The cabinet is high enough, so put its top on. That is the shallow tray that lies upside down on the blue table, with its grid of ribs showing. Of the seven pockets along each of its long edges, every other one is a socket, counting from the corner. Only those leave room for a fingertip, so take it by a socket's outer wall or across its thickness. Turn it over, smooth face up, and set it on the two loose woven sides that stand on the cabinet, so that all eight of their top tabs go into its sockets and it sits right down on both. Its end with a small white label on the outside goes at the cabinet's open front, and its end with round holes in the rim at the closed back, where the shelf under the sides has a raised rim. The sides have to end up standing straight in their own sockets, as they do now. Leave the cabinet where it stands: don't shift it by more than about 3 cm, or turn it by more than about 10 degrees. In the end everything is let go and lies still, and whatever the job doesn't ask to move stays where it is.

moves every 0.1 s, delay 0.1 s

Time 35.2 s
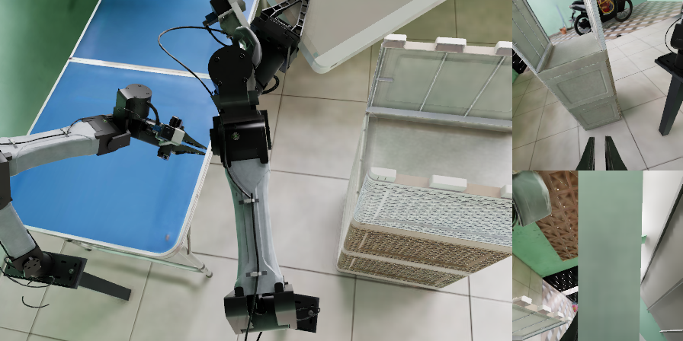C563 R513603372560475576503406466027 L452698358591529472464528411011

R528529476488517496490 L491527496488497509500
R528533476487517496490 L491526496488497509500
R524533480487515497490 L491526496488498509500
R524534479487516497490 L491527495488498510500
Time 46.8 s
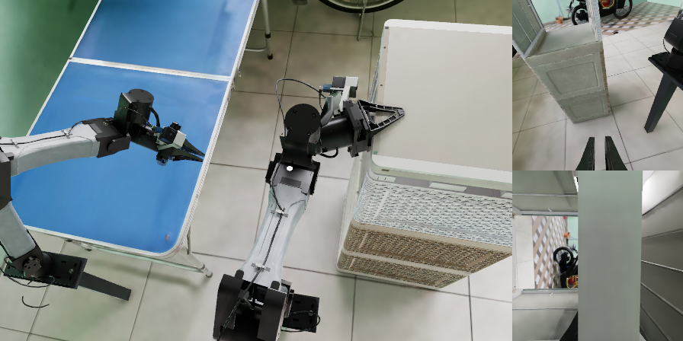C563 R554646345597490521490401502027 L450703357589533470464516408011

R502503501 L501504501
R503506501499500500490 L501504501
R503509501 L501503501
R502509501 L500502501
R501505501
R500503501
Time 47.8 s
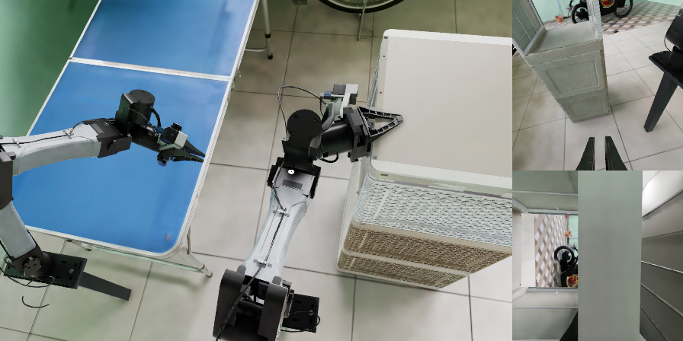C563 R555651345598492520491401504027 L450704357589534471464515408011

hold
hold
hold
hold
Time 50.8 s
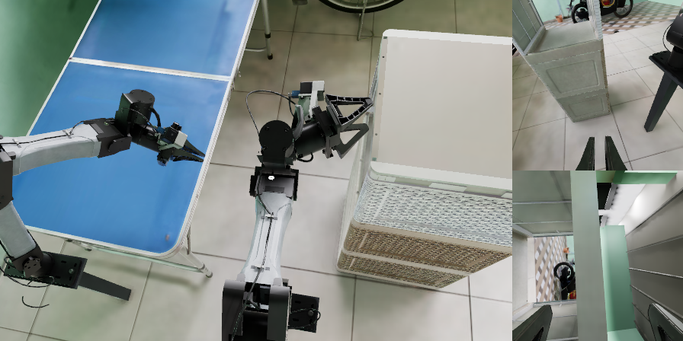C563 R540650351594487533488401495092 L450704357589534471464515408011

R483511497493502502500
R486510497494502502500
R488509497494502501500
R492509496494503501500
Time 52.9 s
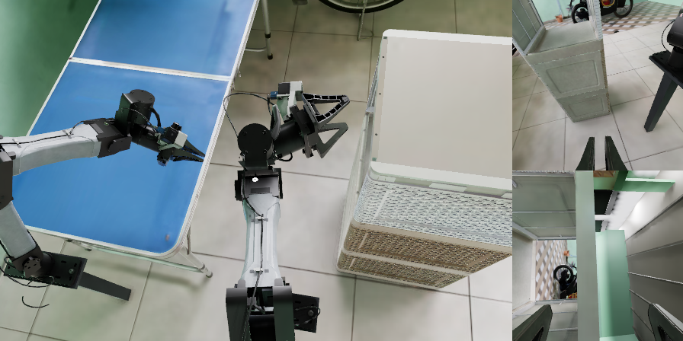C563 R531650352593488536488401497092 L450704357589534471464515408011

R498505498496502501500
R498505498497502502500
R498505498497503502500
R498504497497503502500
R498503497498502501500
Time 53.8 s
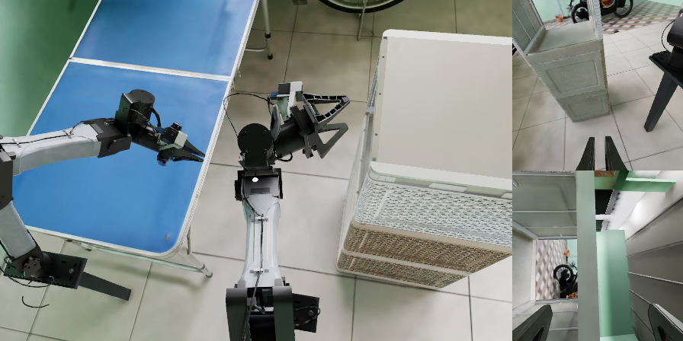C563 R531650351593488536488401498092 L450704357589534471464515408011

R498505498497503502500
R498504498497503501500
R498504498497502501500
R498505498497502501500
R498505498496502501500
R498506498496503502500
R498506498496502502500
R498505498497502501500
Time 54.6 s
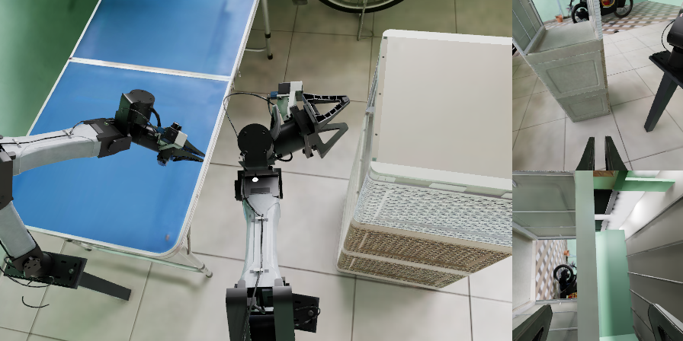C563 R531650351593488536488401498092 L450704357589534471464515408011

R498503498498502501500
R498503497498503501500
R498505498497503501500
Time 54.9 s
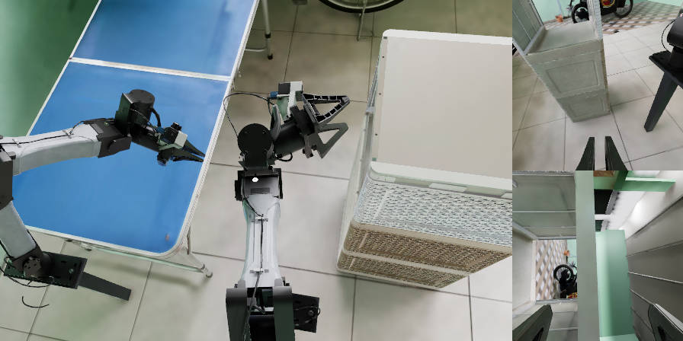C563 R531650351593488536488401497092 L450704357589534471464515408011

done
